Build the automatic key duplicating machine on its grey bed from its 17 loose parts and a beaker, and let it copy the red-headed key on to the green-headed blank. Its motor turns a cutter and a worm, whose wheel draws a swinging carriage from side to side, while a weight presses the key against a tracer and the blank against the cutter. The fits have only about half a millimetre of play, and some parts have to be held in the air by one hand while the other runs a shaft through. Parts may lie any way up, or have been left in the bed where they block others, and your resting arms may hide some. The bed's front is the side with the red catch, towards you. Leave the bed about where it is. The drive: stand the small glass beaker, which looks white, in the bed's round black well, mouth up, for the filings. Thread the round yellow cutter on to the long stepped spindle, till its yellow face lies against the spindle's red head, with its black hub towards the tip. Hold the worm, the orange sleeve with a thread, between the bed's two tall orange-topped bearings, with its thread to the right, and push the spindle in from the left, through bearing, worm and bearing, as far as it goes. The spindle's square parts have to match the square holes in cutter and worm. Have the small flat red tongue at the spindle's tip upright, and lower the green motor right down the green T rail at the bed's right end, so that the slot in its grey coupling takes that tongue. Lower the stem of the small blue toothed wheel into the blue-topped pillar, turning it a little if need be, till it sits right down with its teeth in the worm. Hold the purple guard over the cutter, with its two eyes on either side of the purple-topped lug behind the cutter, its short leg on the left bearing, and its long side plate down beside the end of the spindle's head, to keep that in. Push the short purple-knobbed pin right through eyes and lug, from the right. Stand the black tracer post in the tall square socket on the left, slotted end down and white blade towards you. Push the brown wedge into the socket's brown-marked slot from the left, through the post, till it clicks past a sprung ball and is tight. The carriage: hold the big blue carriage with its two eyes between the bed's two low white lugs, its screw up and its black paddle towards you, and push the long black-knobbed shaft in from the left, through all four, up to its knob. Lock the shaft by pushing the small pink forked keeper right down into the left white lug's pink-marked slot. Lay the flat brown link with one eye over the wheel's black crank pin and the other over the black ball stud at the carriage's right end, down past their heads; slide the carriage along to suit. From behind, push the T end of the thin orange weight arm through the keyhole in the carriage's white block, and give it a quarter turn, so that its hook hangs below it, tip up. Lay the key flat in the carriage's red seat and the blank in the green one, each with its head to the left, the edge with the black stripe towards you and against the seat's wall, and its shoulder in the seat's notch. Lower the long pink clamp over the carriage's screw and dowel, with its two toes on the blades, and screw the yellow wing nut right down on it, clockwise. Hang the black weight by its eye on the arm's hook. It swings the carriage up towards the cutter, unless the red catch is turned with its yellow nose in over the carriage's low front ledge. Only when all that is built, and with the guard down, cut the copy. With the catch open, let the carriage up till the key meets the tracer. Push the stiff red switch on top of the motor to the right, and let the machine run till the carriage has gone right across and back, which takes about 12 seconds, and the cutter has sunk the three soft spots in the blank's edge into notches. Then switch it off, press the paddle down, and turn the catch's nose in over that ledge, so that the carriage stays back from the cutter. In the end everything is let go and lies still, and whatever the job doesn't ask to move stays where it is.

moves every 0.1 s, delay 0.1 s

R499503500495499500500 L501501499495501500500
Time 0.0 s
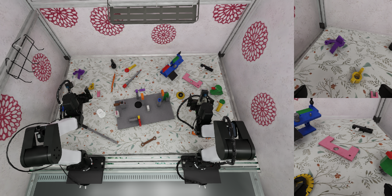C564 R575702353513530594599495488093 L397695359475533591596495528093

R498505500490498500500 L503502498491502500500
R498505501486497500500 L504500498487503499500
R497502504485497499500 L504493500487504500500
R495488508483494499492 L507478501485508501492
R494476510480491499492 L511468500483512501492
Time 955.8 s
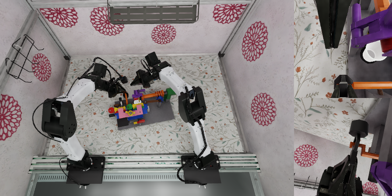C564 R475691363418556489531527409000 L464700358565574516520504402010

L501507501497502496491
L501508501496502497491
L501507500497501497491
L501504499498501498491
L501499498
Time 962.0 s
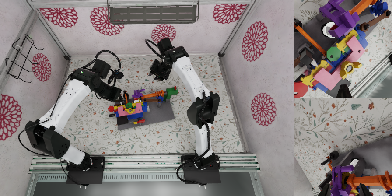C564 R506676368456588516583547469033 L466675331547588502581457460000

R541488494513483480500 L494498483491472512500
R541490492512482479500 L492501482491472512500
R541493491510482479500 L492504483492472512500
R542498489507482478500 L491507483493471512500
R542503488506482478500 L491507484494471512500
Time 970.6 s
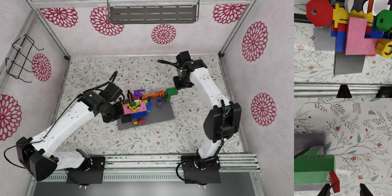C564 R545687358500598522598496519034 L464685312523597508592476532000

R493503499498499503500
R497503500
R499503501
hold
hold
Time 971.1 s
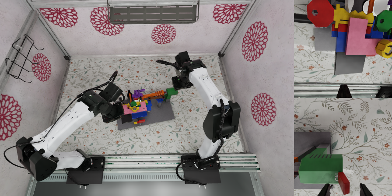C564 R543688357496598520598500520034 L464685312523597508592476532000

R501498501
R501498501
R501498500
hold
hold
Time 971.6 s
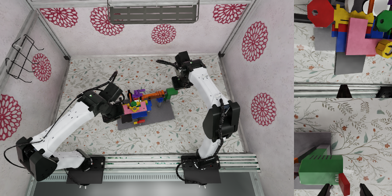C564 R543688358496598520598500520034 L464685312523597508592476532000

hold
hold
hold
hold
hold
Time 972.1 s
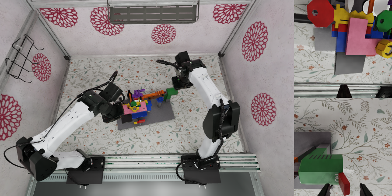C564 R543688357496598520598500520034 L464685312523597508592476532000

hold
hold
hold
hold
hold
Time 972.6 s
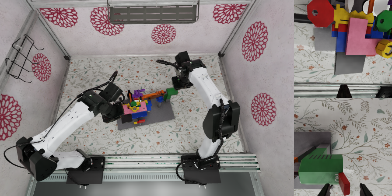C564 R543688357496598520598500520034 L464685312523597508592476532000

hold
hold
hold
hold
hold
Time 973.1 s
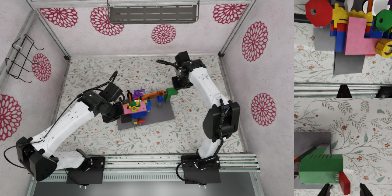C564 R543688357496598520598500520034 L464685312523597508592476532000

hold
hold
hold
hold
hold
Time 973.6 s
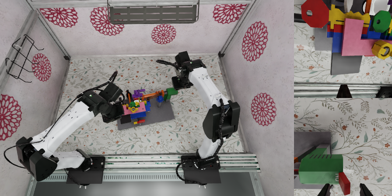C564 R543688357496598520598500520034 L464685312523597508592476532000

hold
hold
hold
hold
hold
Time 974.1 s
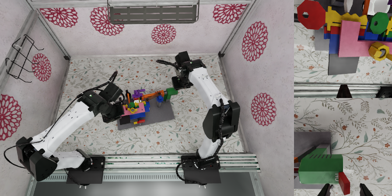C564 R543688357496598520598500520034 L464685312523597508592476532000

hold
hold
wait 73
R497500500
R493500499
R490500498
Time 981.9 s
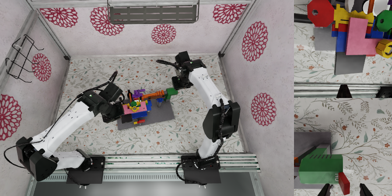C564 R543688357496598520598500520034 L464685312523597508592476532000

R487500498
R487500498
R488500499
R488500499
R485500498
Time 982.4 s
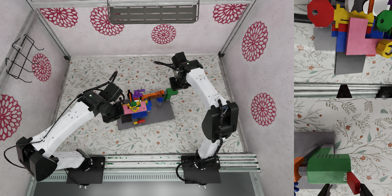C564 R540688357498598520598498520034 L464685312523597508592476532000

R483500498
R481500497
R482500498
R482500498499499503500
R482500498499499503500
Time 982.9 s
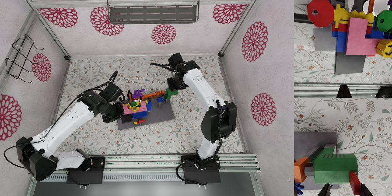C564 R537688356499598521598497519034 L464685312523597508592476532000

R483500499499499503500
R486500500499499503500
R486500500499498503500
R487500500499498503500
R487500500499498503500
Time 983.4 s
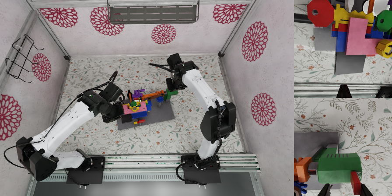C564 R536688356500598521598496518034 L464685312523597508592476532000

R487500500499498503500
R487501500499498503500
R488500500499498503500
R488501500499498503500
R490501500500498503500
R491501501500498503500
